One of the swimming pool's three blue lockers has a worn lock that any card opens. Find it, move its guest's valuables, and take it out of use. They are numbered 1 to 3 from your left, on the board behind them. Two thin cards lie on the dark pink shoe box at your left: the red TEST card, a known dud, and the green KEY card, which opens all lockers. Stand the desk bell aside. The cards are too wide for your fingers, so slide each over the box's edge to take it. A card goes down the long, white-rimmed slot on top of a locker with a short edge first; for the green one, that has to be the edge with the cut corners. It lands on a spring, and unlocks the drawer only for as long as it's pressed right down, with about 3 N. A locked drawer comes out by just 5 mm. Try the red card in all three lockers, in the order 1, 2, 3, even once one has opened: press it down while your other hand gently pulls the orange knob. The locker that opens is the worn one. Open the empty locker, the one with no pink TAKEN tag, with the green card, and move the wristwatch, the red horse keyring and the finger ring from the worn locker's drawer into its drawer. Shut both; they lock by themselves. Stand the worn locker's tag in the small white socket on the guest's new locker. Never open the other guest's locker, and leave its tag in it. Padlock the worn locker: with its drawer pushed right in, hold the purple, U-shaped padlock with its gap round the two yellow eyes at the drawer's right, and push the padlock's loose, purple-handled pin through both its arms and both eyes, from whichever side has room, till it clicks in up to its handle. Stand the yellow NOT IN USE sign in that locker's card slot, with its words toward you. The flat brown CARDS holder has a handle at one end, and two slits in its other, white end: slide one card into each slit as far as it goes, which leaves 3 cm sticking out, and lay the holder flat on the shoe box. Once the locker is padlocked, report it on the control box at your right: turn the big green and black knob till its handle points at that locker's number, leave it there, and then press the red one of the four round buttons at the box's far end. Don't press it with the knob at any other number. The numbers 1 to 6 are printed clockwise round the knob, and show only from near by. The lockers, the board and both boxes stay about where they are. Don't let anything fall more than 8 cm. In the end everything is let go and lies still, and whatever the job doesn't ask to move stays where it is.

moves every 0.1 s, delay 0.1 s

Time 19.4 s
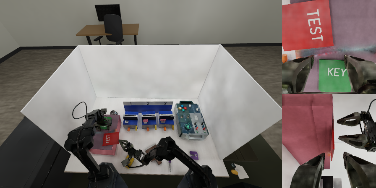C546 R450719345417499556501400499030 L420714366501600495401500489061

L498494525503466502500
L498495525503466502500
L498494525503465502500
L499494525503465502500
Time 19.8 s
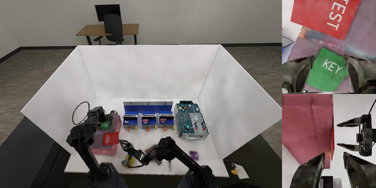C546 R450719345417499556501400499030 L421714372501600495416498445061

L498494525503465502500
L498493525503466502500
L498493525503466502500
L498493525503466502500
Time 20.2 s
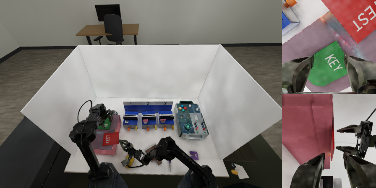C546 R450719345417499556501400499030 L423714379501600495450496413061

L498493524503465502500
L497493524503465502500
L498493524503465501500
L498493525504466501500
